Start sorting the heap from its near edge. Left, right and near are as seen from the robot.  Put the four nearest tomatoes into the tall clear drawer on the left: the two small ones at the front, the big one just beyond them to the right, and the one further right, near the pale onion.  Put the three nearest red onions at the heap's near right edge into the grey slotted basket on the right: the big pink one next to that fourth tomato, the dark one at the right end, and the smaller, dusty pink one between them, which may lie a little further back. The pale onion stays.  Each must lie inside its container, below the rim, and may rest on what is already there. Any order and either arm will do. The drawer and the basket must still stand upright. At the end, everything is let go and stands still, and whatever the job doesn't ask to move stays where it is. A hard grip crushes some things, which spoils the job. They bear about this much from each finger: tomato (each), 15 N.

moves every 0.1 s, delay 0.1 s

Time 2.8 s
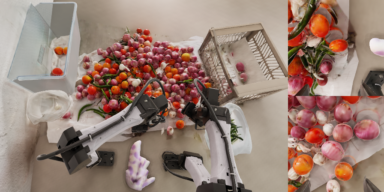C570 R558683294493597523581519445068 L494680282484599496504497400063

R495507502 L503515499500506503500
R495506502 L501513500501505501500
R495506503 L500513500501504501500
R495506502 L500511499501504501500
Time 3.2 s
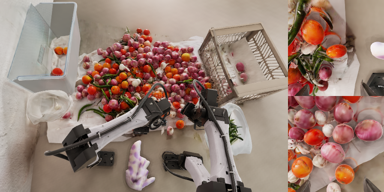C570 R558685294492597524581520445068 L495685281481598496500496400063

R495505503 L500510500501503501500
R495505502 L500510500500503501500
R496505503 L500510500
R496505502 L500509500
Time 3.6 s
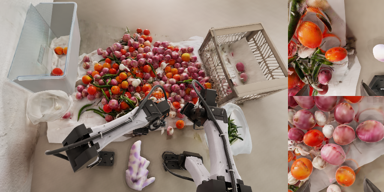C570 R557686295492597524581520445068 L495688280480598496498496400063

R496504502 L500507500
R496502501 L501504501
R496501501 L502503501
R496501501 L502503501
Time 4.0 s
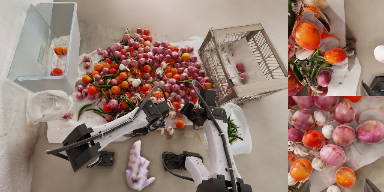C570 R557687295492597524581520444068 L495689280480598496498495400063

R496501502 L502503501
R497501501 L501502501
R498501501
hold
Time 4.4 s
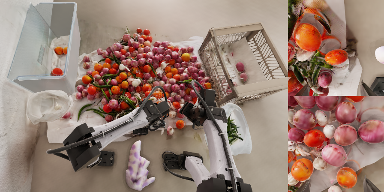C570 R557687295491597524580521444068 L495690281480598496497496400063

hold
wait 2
R498507502 L499507500
R497514503501500501500 L498514500500500499500
R495521503 L495521499498499499500
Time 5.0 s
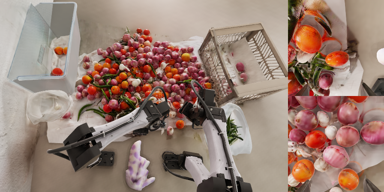C570 R556689296491596525581522445068 L495691281480598497496496400063

R495524503500500503500 L493523499497499498500
R496517502 L494516499497499498500
R497515501 L494514500498498499500
R497513503 L496513500498498499500
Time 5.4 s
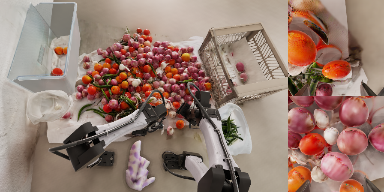C570 R555696298489596526580524445068 L494698280481598497495496400063

R497514503 L496514500498498499500
R498511501 L496511500498498499500
R499509501 L497509500498498499500
R499508501 L497507500498498499500
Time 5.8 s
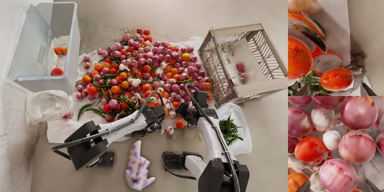C570 R554700299488596526580525445068 L493703280481598498494496400063

R499508501 L497508501498497499500
R499508501 L497508501498497499500
R500508502 L497508501498497499500
R500508501 L497507500498498499500
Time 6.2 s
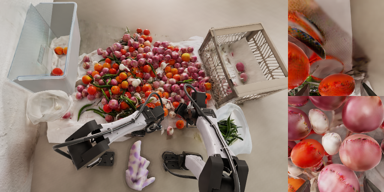C570 R553703300488596526580525445068 L493706280481598497494496400063

R500505500 L498504500498498499500
R500502499 L498501500
L499500501498498499500
L499500501498497499500
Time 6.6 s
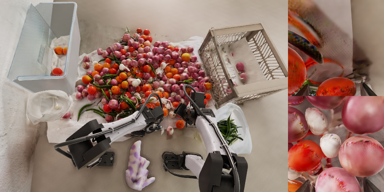C570 R553704300488596525580525445068 L492707280481598497494496400063

L499500501499497499500
L499500501499497499500
R501500501500501499495 L499500501499498499495
R501501501500501499495 L499500501499498499495
R501501501500500499495 L499500500499499500495
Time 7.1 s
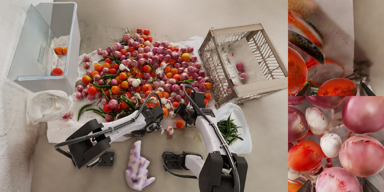C570 R553704300488596526580525445064 L492707280482598496495495400059

R501501500500500500495 L499500500500499500495
R501500500500500500495 L499500500500500500495
R501500500500500500495 L499500500500500500495
R501500500500500500495 L499500500500500500495
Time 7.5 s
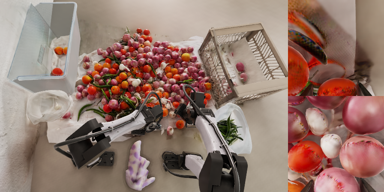C570 R553704300488596526580525445057 L492707280483598495496495400053

R501500500500500500495 L500500500500500500495
R501500500500500500495 L500499500501500500495
R501500500500500500495 L500499500501500500495
R500500500500500500495 L500499500500500500495
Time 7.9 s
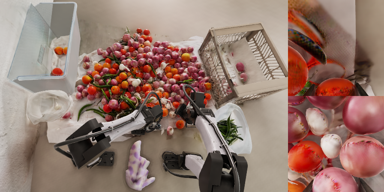C570 R553704300488596526580525445054 L492707280482598495496495400046

R500500500500500500508
hold
hold
hold
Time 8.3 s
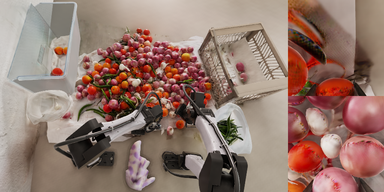C570 R553704300488596526580525445054 L492707280482598495496495400043

R500491498 L501490500
R500482496 L501481500
R499464496 L503464502
R500448501504500499500 L504451504503500498500
R501438510508500499500 L506442505504500496500
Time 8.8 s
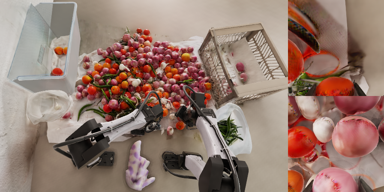C570 R552701294487597518579522443054 L491703279479597492497491400043

R501435514509500499500 L507441506505500495500
R501454513508500499500 L510461508505500495500
R501471512507500499500 L510478508505500495500
R501483508505500499500 L507489506504500497500
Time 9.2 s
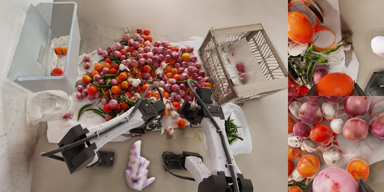C570 R552687296487597521580523444054 L491689279480598492497491400043

R501485506505500500500 L505490505503500497500
R501485508505500499500 L506490505503500497500
R501485508505500499500 L506490505503500497500
R501487506505500499500 L505492504503500497500
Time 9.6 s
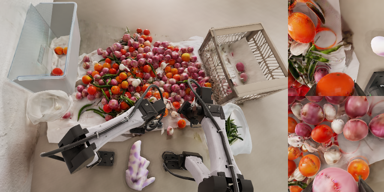C570 R552686296487597522580524444054 L492688279481598493497492400043

R501492503503500500500 L502494503
R501496501 L502496501
L501498501
hold
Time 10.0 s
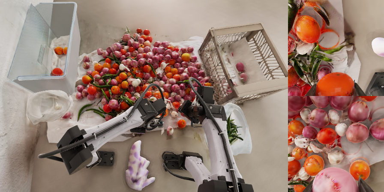C570 R553683297487596526580525445054 L492686280483598495496494400043

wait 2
R503497503501501499500 L496496504501497499500
R506494506 L491492507501493499500
R512489511503503498500 L482485514502487498500
R517487514503504497500 L476480520502482496500
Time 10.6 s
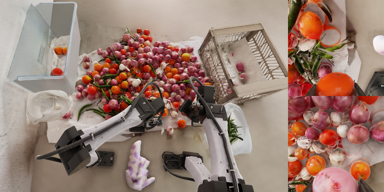C570 R553681299488595528580526445054 L491684282483598495500495400043

R523485517503506496500 L473477523504479495500
R526483519503506496500 L473476523504478494500
R529481522504506495500 L473477522505478494500
R530480523505506494500 L473477522505478493500
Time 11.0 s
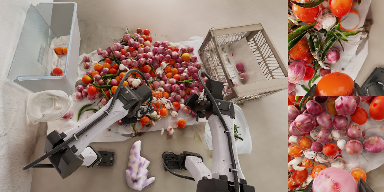C570 R560674305493594534577527442054 L481676290490599497523499403043

R530480522505506494500 L472477522506478493500
R531479522505505494500 L473477521506478493500
R532479523505505494500 L473477520507478493500
R532480523505505494500 L473478520507478493500
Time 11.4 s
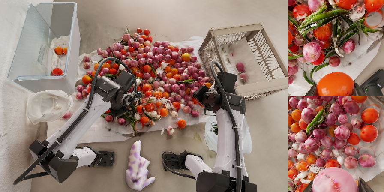C570 R569665313501591542575527440054 L470668299496600504547505412043

R532481522504505494500 L473477520508478492500
R533481523504505494500 L473477520508479492500
R533482523505505494500 L473477518508480493500
R533484522504504494500 L473477518508480493500
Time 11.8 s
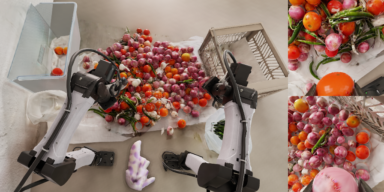C570 R579656320508587548573527438054 L459659307501599514568510427043

R524491516503503496500 L482485513505486494500
R525491518503503496500 L482485513505487494500
R527489520504504496500 L480483515506486494500
R525491518503504496500 L482486513505487495500
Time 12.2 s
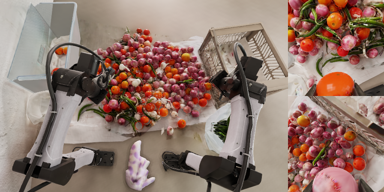C570 R586651326513584552572527437054 L451652312502597523580513442043

R526493518503504496500 L481486514506487495500
R529493520503504496500 L478484516507486494500
R527495518503504497500 L480485516507487495500
R528498519503504497500 L479485518507487495500
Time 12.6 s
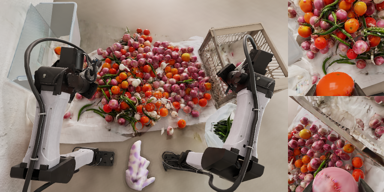C570 R594647331518581555571528435054 L442645316501595532589514456043

R530499520503504498500 L477485520508487494500
R528500520502503498500 L478487521507488495500
R528503519502503499500 L476490522506488495500
R529505521502503499500 L474491524506487495500
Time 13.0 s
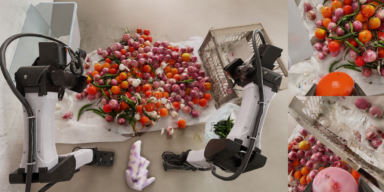C570 R602645337522579557569528434054 L433638320498591542595515472043

R528505520502503499500 L474492524506488495500
R527509520501503500500 L472493524506488495500
R526511520 L469493525506488494500
R526512520501502500500 L468494525506488494500
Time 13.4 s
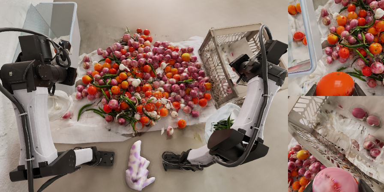C570 R610645342525578557568528432054 L423632326494587549598514487043

R525516520501502501500 L466499526505488494500
R523518519 L465503527504489494500
R522520519 L462506527503489494500
R517516514 L474509522501492495500
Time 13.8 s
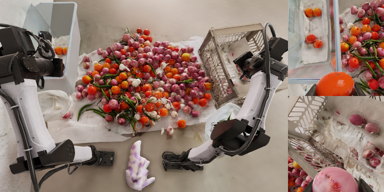C570 R617648348527577557566529431054 L411629332489583554599512503043

R516517514500501502500 L474513522500494496500
R517518516 L471516524500494497500
R519522518 L463520527500493497500
R515522514 L473520521499495496500
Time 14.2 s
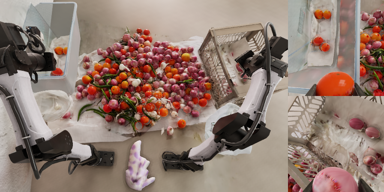C570 R621652352527577557566529430054 L401630338485582555599510512043

R514522512499500502500 L476526520497497497500
R513519513 L477526521496499498500
R514518513 L476529522495500499500
R513519511 L478530520495500499500
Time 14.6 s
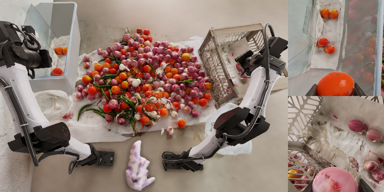C570 R625657355526578556565529430054 L393635342483584552598509517043

R510516508 L485523514496501500500
R509514507500500502500 L487519512497502501500
R509512507 L488518512497502501500
R509513507 L487520512496502501500
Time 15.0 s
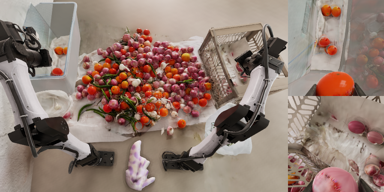C570 R627659357526578556565529430054 L390640345483585549598509518043

R508515506 L488523511495502500500
R507515506 L488521510496502501500
R507514505 L489519509496502501500
R508513506500499501500 L489519509496502501500
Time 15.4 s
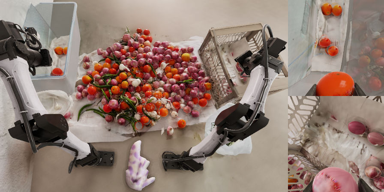C570 R627661358526579556565529430054 L388643347483586548598509517043

R508513505 L489521509496502501500
R507513505 L490520508496502500500
R506512503 L491517507496502500500
R505510503 L493516506496502500500
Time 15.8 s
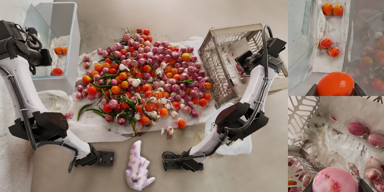C570 R628662359525579556565529430054 L387644348483587547598510517043

R505510503 L494515505497502500500
R505510503 L494514504497501500500
R504509502 L495514503497501500500
R502505501 L495514504497501500500
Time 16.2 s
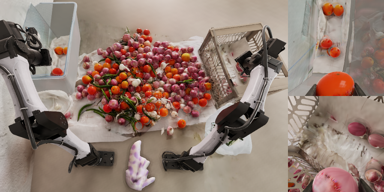C570 R629664359525579556565529430054 L387645349483587546598511516043

L496510503
L498506501
L499502500
hold
